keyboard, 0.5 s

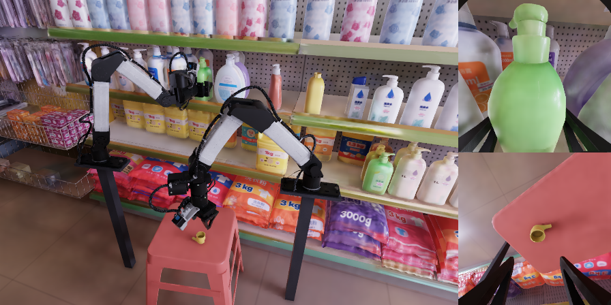R -99 731 741, 0 100 0, -75 0 66, 70. L -122 379 1268, 42 -2 91, 90 -2 -42, 85. Camera 774, 0 51 86, 100 0 0

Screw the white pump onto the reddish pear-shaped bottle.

R> x1 L> a34 r5 s75
